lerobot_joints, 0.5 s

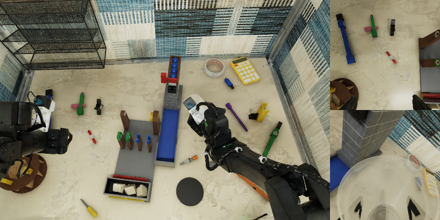R joints 20 90 38 26 10 -28, 416 -186 111, 88 13 -46, 37 -79 49, 63. L joints -6 69 67 -58 1 2, 295 271 205, 48 -7 -87, -15 -99 0, 78. Camera 19 -46 827, 49 -2 -87, -5 -100 -1
{"right_j1.pos": 20.0, "right_j2.pos": 90.3, "right_j3.pos": 37.8, "right_j4.pos": 25.6, "right_j5.pos": 10.1, "right_j6.pos": -28.3, "right_grip.pos": 67, "left_j1.pos": -6.4, "left_j2.pos": 69.1, "left_j3.pos": 67.1, "left_j4.pos": -57.7, "left_j5.pos": 1.1, "left_j6.pos": 1.7, "left_grip.pos": 83}

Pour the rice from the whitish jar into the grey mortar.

{"right_j1.pos": 13.7, "right_j2.pos": 106.0, "right_j3.pos": 49.6, "right_j4.pos": 41.5, "right_j5.pos": 2.0, "right_j6.pos": -16.4, "right_grip.pos": 24, "left_j1.pos": -6.4, "left_j2.pos": 69.1, "left_j3.pos": 67.1, "left_j4.pos": -57.7, "left_j5.pos": 1.1, "left_j6.pos": 1.7, "left_grip.pos": 83}
